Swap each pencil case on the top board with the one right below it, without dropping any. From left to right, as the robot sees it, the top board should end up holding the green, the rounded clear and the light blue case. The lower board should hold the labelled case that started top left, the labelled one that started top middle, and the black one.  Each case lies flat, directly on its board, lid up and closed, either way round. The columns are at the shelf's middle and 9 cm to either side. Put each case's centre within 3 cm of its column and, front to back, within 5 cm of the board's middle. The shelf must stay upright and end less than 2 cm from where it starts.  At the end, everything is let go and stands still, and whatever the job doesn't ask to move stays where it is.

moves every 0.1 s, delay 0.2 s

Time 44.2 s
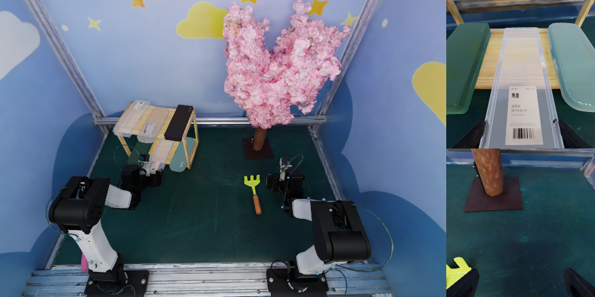C551 R562703382504554584600494499092 L421710393515548587599499484072

L499496518502499501490
L499498516
L499500514500499501490
L499502513
L499499510500500501490
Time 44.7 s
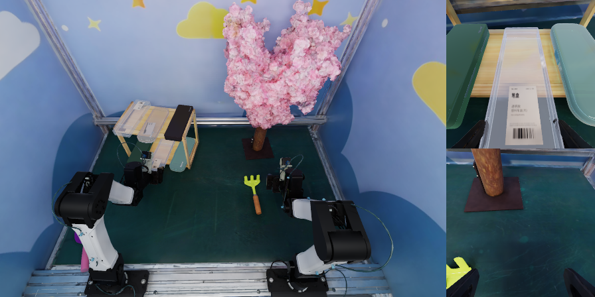C551 R562703382504554584600494499092 L421711397515547587599499484072

L498497506501500501490
L498497505
L498497504
L498497504
L498497505
L497497505
L497497505
L498497505
L498497505
L498497505
L497497505
L497497505
L498497505
L499497504
L499498506
L499498508
L498498508
L498498508
L498498506
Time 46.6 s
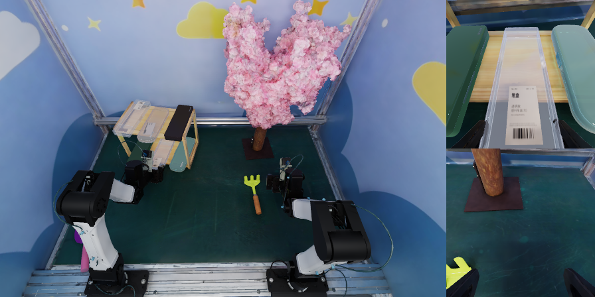C551 R562703382504554584600494499092 L421711399515547587599499484072

L499498506
L499498506
L498498506
L498498506
L498498506
L499498506
L498498506
L498498506
L498498506
L499498506
L499498506
L499498505
L498498504
L498498504
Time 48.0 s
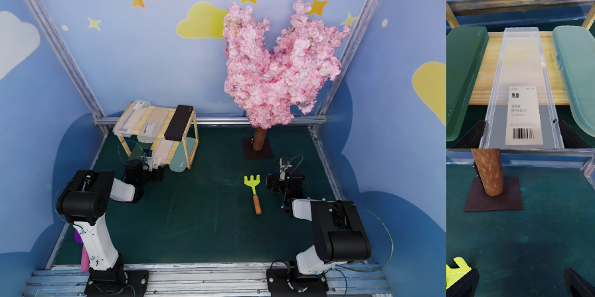C551 R562703382504554584600494499092 L421711400515547587599499484071

L499498503
L500498503
L500498503
L500498503
L499498503
L499498503
L499498502
L500498502
L500498502
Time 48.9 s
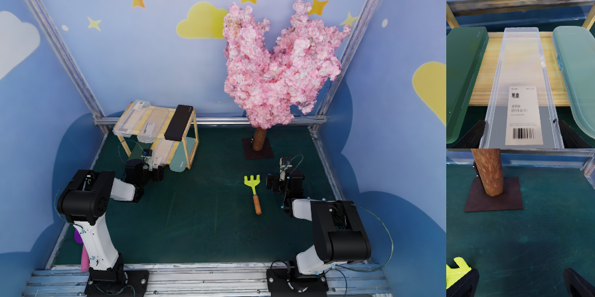C551 R562703382504554584600494499092 L421711400515547587599499484071

L500498502
L500498502
L500498502501500501519
L500498502501500501519
L499498501501500501516
L498499501
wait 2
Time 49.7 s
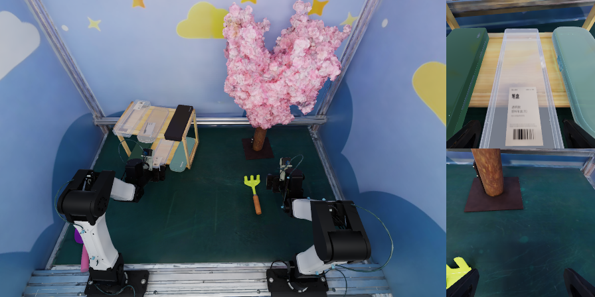C551 R562703382504554584600494499092 L421711400515547587599499484089

L499492496503501500500
L499486491505501500500
L498482486507501499500
L497476483508501499500
L495468481510501499500
L492464477511501498500
L478470478507500499500
L467477481502499500500
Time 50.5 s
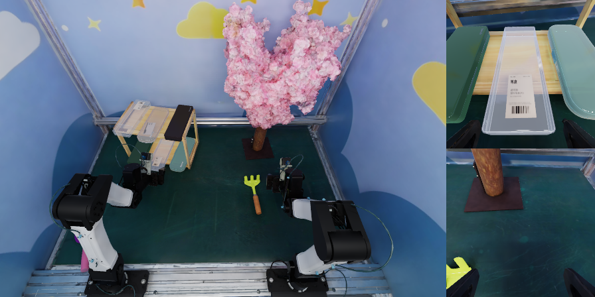C551 R562703382504554584600494499092 L421709394515545588599500483089

L467483487499499500500
L468489493496501500500
L469492499495502500500
L466490505496502501500
L476487505498502501500
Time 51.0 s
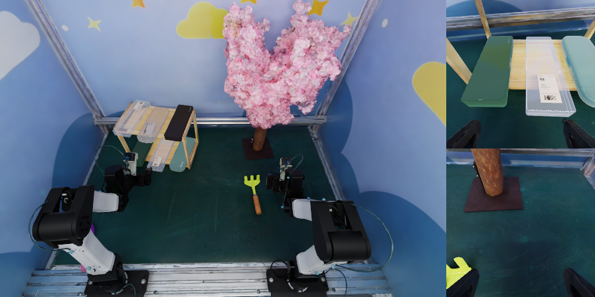C551 R562703382504554584600494499092 L407701389511544589599500488089

L484497507496504500500
L490507507494504500500
L488511509494503500500
L489515506493502500500
L495514505494502499500
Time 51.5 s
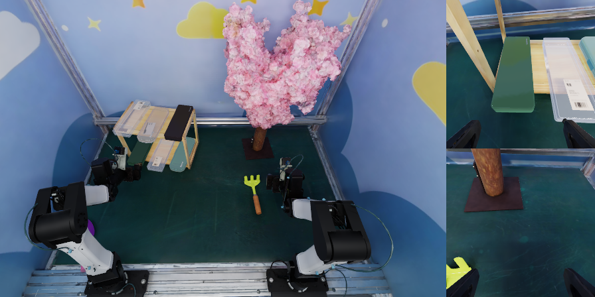C551 R562703382504554584600494499092 L397699394511547587599500488089

L499509505496501500500
L501506506
L502505506
L501505507498500501500
L501503505
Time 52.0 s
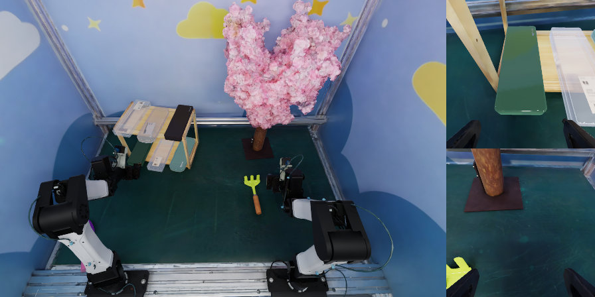C551 R562703382504554584600494499092 L395704397511552584599499487089

L501499502500500500500
L501496499502500500500
L500496499
L500496499
L500497499
L501496499
L501496499
L501497499
L500497499
L500497499
L500497499
L501497499
L501497499
L501497498
L501498498
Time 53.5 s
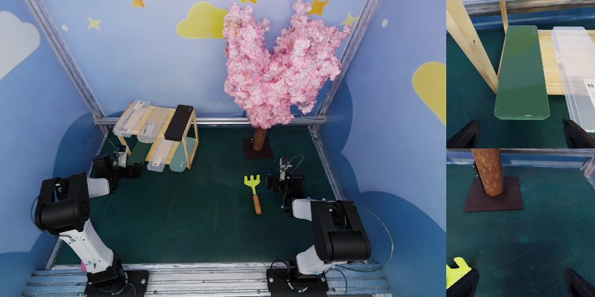C551 R562703382504554584600494499092 L395705398511553584599500488089

L501498498
L501497506503500500500
L501495514505500501500
L502499519504500501500
L502502521503499500500
L502503520503499500500
